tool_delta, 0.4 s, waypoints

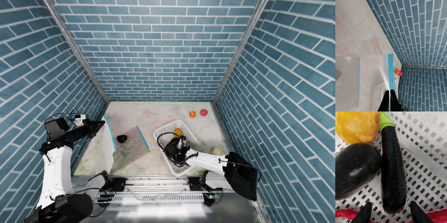R 93 753 259, 14 83 54, 96 3 -29, 53. L -388 516 341, 44 40 81, 37 -90 24, 3. Camera 801, 0 77 64, 100 -1 0

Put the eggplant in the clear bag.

R510509530497506496499 L500500500500500500497
